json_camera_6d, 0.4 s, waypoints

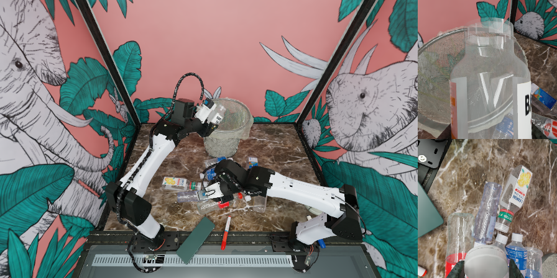R 7 219 695, -60 40 70, -28 -92 29, 38. L 10 -72 745, 64 -16 75, 67 59 -45, 56. Camera 877, 0 -65 -76
{"right": {"position": [0.007, 0.219, 0.695], "rotation": [-0.753, 0.022, -0.658, -0.280, -0.915, 0.290], "gripper": 0.038}, "left": {"position": [0.010, -0.072, 0.745], "rotation": [0.377, -0.789, -0.486, 0.669, 0.595, -0.445], "gripper": 0.056}}

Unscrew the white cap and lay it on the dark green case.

{"right": {"position": [0.003, 0.248, 0.703], "rotation": [-0.879, -0.072, -0.472, -0.158, -0.889, 0.430], "gripper": 0.000}, "left": {"position": [0.034, -0.134, 0.773], "rotation": [0.249, -0.823, -0.510, 0.814, 0.463, -0.351], "gripper": 0.016}}
